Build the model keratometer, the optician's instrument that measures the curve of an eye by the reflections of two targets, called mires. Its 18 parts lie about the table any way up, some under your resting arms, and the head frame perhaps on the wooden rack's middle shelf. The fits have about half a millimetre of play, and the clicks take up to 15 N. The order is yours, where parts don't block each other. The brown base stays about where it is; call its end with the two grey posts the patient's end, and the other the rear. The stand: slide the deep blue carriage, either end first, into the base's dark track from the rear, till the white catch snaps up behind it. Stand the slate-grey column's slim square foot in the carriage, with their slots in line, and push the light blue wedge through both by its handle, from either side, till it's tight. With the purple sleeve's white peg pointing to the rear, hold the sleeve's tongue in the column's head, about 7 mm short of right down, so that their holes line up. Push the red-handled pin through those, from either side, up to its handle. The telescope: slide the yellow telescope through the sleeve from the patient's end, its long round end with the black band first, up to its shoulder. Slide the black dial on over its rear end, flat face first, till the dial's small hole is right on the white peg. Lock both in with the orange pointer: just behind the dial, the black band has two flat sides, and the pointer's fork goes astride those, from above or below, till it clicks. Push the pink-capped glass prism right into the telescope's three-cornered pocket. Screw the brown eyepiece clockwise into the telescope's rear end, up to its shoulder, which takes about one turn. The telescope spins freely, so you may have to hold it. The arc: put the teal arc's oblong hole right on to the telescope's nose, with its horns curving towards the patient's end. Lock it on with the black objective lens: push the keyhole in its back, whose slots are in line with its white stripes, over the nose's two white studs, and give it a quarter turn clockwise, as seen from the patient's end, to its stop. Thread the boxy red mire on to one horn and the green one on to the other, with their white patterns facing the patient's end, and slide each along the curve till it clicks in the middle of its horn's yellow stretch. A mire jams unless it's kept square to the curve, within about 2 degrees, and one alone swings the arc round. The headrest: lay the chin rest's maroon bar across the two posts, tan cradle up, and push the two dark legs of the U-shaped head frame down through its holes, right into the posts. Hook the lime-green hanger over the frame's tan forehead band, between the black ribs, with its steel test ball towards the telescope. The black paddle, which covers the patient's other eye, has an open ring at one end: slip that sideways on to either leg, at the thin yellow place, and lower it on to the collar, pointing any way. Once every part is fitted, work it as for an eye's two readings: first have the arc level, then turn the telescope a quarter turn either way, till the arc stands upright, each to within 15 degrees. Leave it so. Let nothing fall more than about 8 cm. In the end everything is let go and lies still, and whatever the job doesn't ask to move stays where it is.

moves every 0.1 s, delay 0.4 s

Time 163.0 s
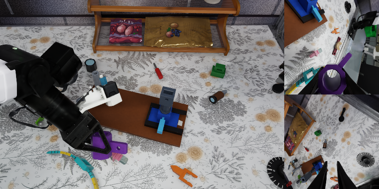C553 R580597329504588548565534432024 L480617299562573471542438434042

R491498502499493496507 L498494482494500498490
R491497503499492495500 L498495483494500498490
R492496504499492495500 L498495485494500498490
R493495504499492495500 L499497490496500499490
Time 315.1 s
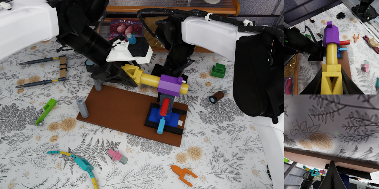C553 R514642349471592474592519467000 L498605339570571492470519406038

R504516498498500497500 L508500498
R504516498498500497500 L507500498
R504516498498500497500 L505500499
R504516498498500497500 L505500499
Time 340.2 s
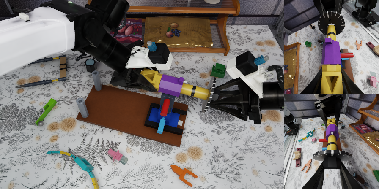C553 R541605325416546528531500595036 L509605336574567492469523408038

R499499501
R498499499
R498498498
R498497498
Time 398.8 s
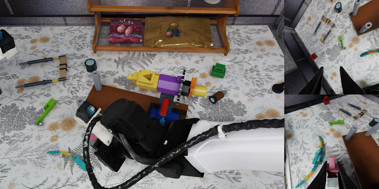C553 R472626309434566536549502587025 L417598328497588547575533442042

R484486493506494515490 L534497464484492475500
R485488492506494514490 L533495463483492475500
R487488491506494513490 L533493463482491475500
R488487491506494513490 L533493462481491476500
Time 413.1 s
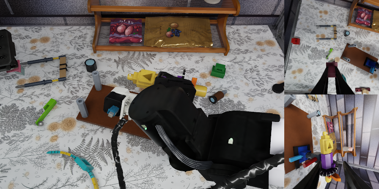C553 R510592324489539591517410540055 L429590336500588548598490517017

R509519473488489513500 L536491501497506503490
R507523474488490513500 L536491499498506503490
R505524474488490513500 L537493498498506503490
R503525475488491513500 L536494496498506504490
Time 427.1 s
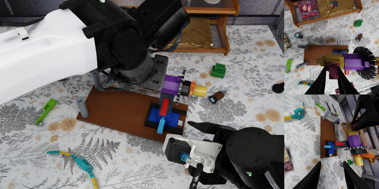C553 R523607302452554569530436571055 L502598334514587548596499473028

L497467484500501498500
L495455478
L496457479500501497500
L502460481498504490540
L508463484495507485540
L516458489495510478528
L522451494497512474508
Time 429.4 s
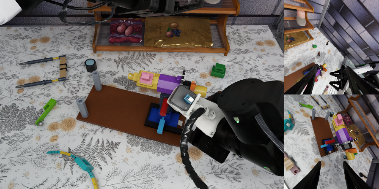C553 R526598310465566566557459571055 L518551335585543529550447432074

R516484506484522509500 L495456488529519483500
R516484505484522509500 L494460488530519483500
R517485505485522508500 L494471489531519485500
R518486504486522508500 L494480491530518487500
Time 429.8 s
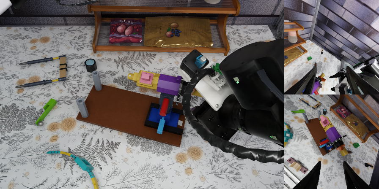C553 R529592314472573562574476562055 L518539337595523522531454417074

R514491501489516506500 L496483490525515489500
R511494500491513504500 L497488491521513491500
R509496499493510503500 L498494492517511493500
R507494501494509502500 L498498494515509495500
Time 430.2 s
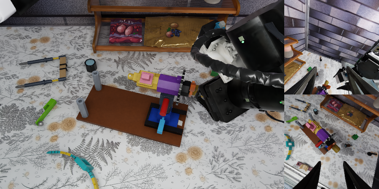C553 R534586317479579557588490546055 L516535339599507512513470406074

R507494501496508502500 L498500496513507496500
R506493502496507502500 L498500496512506496500
R506494501497507502500 L498500496511506497500
R506493502497507502500 L498501497510506497500
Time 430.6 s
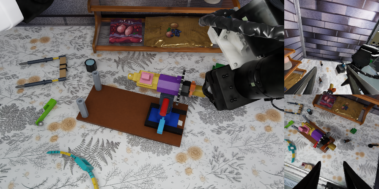C553 R537585318483583553594497535055 L516535338600499502502484401074

R505494502497506502500 L498500498509505497500
R504495502498504501500 L498499497507504498500
R503497501 L499496496505503498500
R502497500 L499494495504502498500
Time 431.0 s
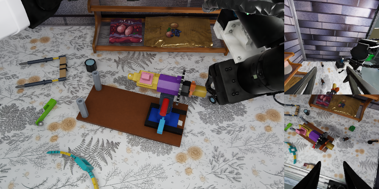C553 R538583319485584552596499528055 L515537339600497497497492400074

R501497500 L499494496504502498500
R501497501 L499495496503502499500
R501497501 L499496497
R501498501 L499497498
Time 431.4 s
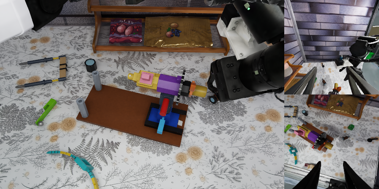C553 R539583319487585551597500525055 L515538339600496495495496400074

L499497499
L499497499
L499497500
L500497500
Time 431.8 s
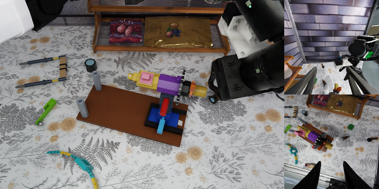C553 R539582319487585551597501524055 L515537338600495493493498400074

L500497500
L500497500
L500497500
L500497499
L500498500
hold
R505496503498506501500 L498514502505502499500
R510493506495512502500 L496529505509505499500
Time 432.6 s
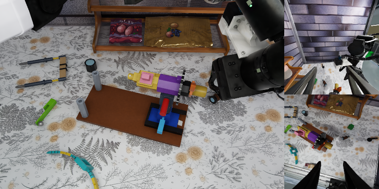C553 R539582319487585550597501524055 L515537338600495493493499400074

R511493506495514503500 L496536506510506499500
R513496505494515502500 L497546506509507499500
R515499502492517501500 L497548503510508499500
R514499503493516501500 L496542500510507499500
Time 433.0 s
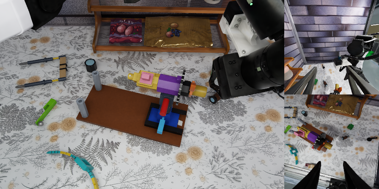C553 R540581320488586550598501522055 L514537338600494492492502400074

R516500505492518500500 L495542498510507499500
R519501506492521500500 L494544497510507499500
R516501504493516499500 L495535496508505499500
R517504506494518498500 L496535497506504499500
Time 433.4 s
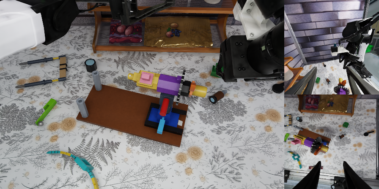C553 R543578323493588548600505506055 L513549341599495486487510401074

R519506507493520497500 L496534495506504499500
R521509514493524495500 L495535495505504500500
R522513518493526494500 L495537496503504501500
R520520519493527492500 L495533496502503501500
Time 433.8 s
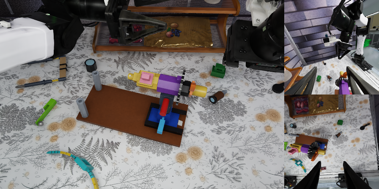C553 R547578327499591543599506487055 L512560341598495480481518403074

R520524521494527491500 L496530495502502500500
R517530522495526490500 L497528495
R514533523496524490500 L497526496500502501500
R511528518498520491500 L497522497
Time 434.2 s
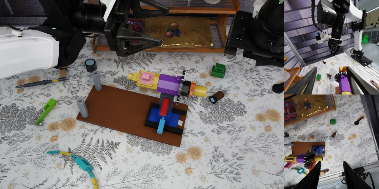C553 R551579332508593536595504469055 L510567340597496477478523405074

R508529517500518491500 L497520497
R507530518501516491500 L497521496499501501500
R506536519500516490500 L497523496
R505529513500512491500 L498521497
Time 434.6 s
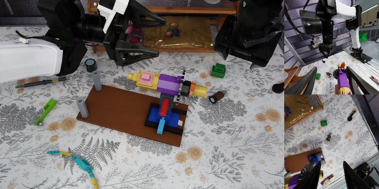C553 R554591340524594524583493444055 L510573338597496475476526406074

R504533510500511491500 L498520497497501502500
R503534507501510491500 L498520497497501502500
R502542508500510490500 L497522497497501502500
R502535505498507491500 L498521497497500502500
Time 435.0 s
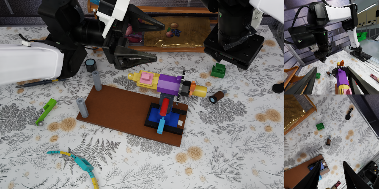C553 R554598346531593520574490434055 L509576338596496474476528407074

R501537503499506491500 L498521497497500502500
R501537501500505491500 L498520497497500501500
R501543500500505491500 L498521496496501501500
R504545501499504491500 L497522496496501502500
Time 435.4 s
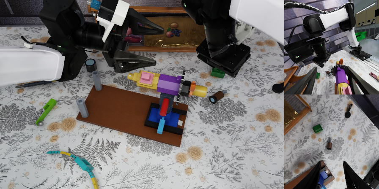C553 R554610350538591515565486425055 L509578337596497473475529408074

R507540500500503492500 L497521496496501502500
R510531500500501493500 L497519496496500502500
R509521499501500494500 L498517496496500502500
R507513499500500494500 L498520496496500502500
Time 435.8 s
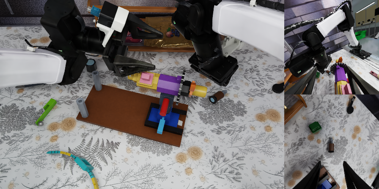C553 R553621352542590513560483422055 L508581337596497472475530408074

R507509497499500494500 L498523496496500502500
R508506495498500494500 L498525495496501502500
R508506494497499494500 L498525496496501502500
R508505493497499494500 L498522496496500502500
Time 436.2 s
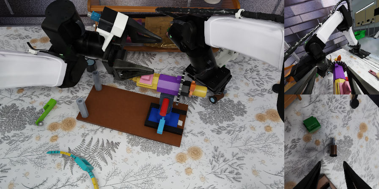C553 R553629352544589513558483420055 L508583336596497472474530408074

R508505493497499494500 L498520496497500501500
R508505493497500494500 L498519496497500501500
R505504494497500496500 L498520497497500501500
R503502495498500497500 L498518497495500502500
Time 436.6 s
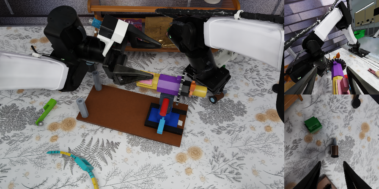C553 R553630353544589514558484420055 L508587336596497472474529408074

R502500496 L498515497495500502500
R501500497 L498512497495500502500
L498512497495500502500
L498513497495500502500
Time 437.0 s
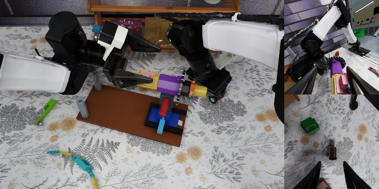C553 R555632353548587513557481420055 L508590336596497472474531409074

L498513497495500502500
L499511498495500502500
L499506499497500501500
hold
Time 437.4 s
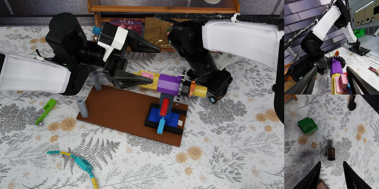C553 R556632352549586512557479420055 L508590335596497472474531409074

hold
hold
hold
hold
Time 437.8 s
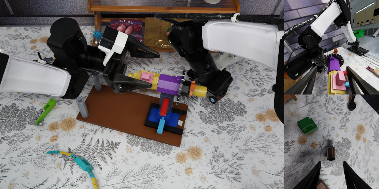C553 R556632352549586512557479420055 L507593335596497472473527407074

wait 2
R499508506505499506500 L501504500503500500500
R499517512510498512500 L501507500506500499500
R502519510510498513500 L502511500507500498500
R505511513512499513500 L503514499508500498500
R500498517512499511500 L502511498507501498500
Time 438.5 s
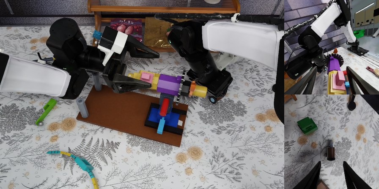C553 R556632352549586512557479420055 L507593335596497472473527407074

R498498517510498508500 L502508498508501498500
R496500517508497507500 L503507499509500498500
R498500513506498505500 L503506499508500498500
R500501510504498504500 L503509499507500498500
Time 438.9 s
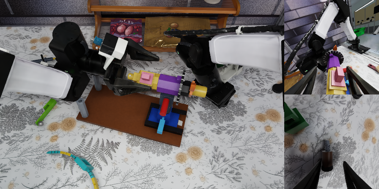C553 R560641349544589513557483419055 L507597335596498472474531409074

R500500510504499504500 L502511499505500499500
R500502508503499504500 L502510499505500499500
R499501507503499503500 L503508499506500499500
R498500506502498503500 L503508500506500499500
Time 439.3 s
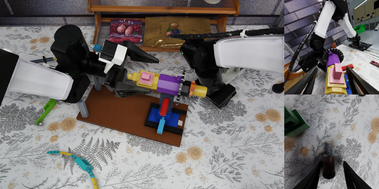C553 R560643351541590516557488419055 L507599335596498472475538411074

R498500505502498503500 L503507500504500499500
R498500505502498503500 L503507501
R498500505502498503500 L503506501
R498500505502498503500 L503502500
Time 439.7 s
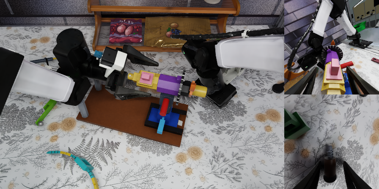C553 R561644352541590518557490419055 L507601335596498472475541412074

R498500504501499503500 L502500500
R498500503501499503460 L502498500503500499500
R498500502500500502460 L502498500
R499499500500500501463 L503498500
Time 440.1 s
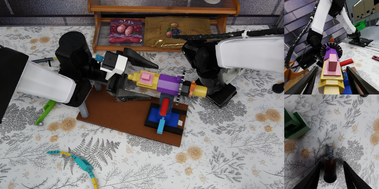C553 R561644352541590518558490419055 L507604336596499472475542413074

R499498499500500500476 L503498499
R499498499500500500476 L502498500
R500498499500500500476 L502498500
L502499500
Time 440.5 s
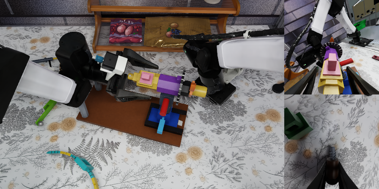C553 R561644353538590520559493420026 L507604336596499472475543413074

L502498500
L501498501500499500460
L501498501500499500460
L500498502500499500460
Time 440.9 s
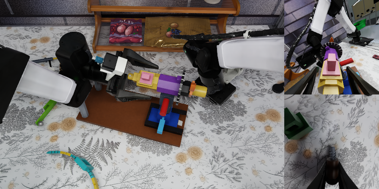C553 R561644353538590520559493420026 L507604335596499472475545414074

L500498500500500500462
L500498500500500500463
L500498500500500500463
L500498500
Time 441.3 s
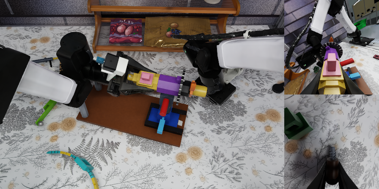C553 R560644353538590520559493420026 L508605336596499472476545414038

L500498500
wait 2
R500499502
R500499502
R500499502
R500499502
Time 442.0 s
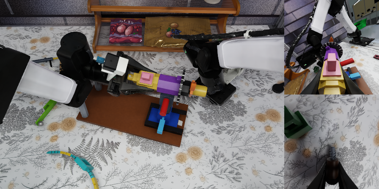C553 R560644353538591519559492420026 L508605336596499472476545414038

hold
hold
hold
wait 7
R500489501 L500500499497500501490
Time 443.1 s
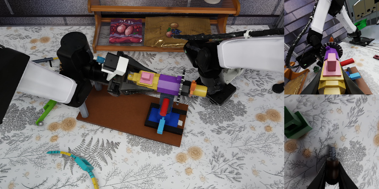C553 R560644353538590519559492420026 L508605336596499472476544414038

R500479501 L500501499493500502490
R500465500499499501490 L500501499485501504490
R501455498498497501490 L500501499479501506490
R502466495497497501490 L500501499482501505490
R506474488493490501490 L500501499479501506490
R509482482488484502490 L499501498474501507490
R510485480486479504490 L499501498468501509490
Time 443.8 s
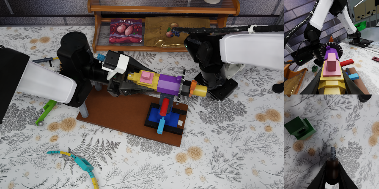C553 R560638354538590521559494420026 L508605336596499472475537411038

R508485480486476506490 L499501498466501510490
R504488479486473506490 L499501498465501510490
R502493477486472506490 L499501497464501510490
R500497477487471507490 L499501497463500510490
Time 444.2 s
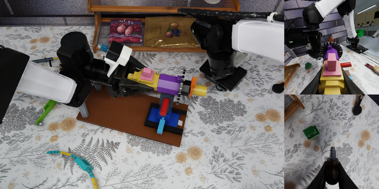C553 R562628353536591522566492425026 L508605336596499472473515405038

R500497478488471507490 L499501497463500510490
R499496479490470507490 L499501497464500510490
R498496481491470508490 L499500497464500510490
R496497481492469508490 L499500497464500511490
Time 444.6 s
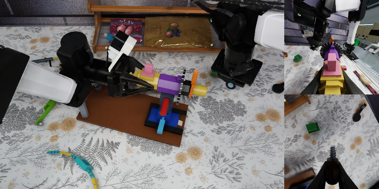C553 R565621350529593521579489440026 L508605335596499472472484405038

R496498482493469508490 L499500497463500511490
R494498481494469507490 L499500497462500511490
R493498482496469508490 L499500497462500511490
R492497483497469508490 L499500497463500511490
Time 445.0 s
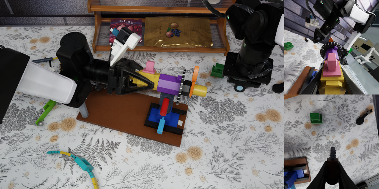C553 R567617344519596520594489467026 L508604335596499472476445420038

R492498483498469508490 L499500497463500510490
R491498484499469507490 L499500498463500511490
R490498484500469507490 L499500498463500510490
R489498485501469507490 L499500498463500510490
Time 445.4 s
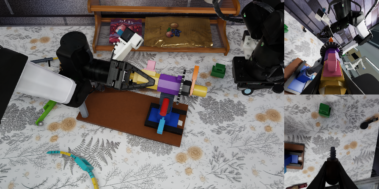C553 R568614340509597521599492493026 L508604335596499472483418445038

R489498486502469507490 L499500498463500510490
R488498486502469507490 L499500498466500510490
R488498487503469507490 L499500498469500509490
R486498487504469506490 L499500498475500507490
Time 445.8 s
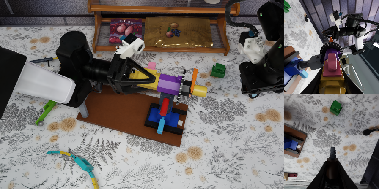C553 R568612336502597523598494517026 L508604335596499472491404473038

R486499486505469506490 L499500498479500506490
R485498487506469506490 L499501498486500504490
R485498488507470506490 L499501499492500502490
R484497490508470506490 L499501498496499501490
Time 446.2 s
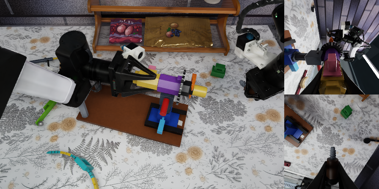C553 R567609332493596526589495545026 L508603334596499472502401510038

R482498490509470506490
R482497492510470506490 L499501498
R481497492511470505490
R480496494512471505490
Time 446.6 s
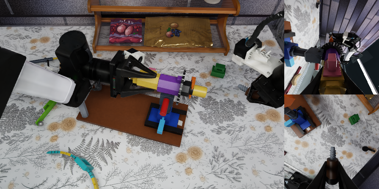C553 R566607328485595529574491566026 L508603335596499472506403524038

R479496495512471505490
R475496497512471505490
R471497498513471504490
R469498501510478505490
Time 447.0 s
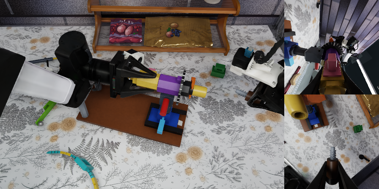C553 R564606324477592532555485582026 L507603334596499472506403525038

R469499503506485505490
R473500506503491506490
R478501506501495506490
R481502507500497506490
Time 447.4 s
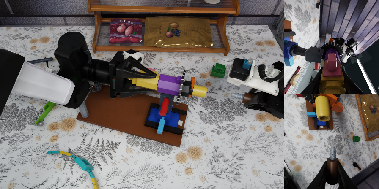C553 R560604322471589536534474591026 L507603334596499473506403525038

R482503507500498506490
R483503507499499505490
R483503507499499505490
R486504506499500505490
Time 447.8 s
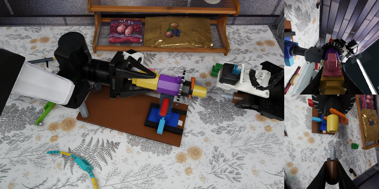C553 R554603323467587537524470592026 L507603334596499473506403525038

R489503506499500505490
R492502505499500505490
R492502504499500505490
R492502504499499505490
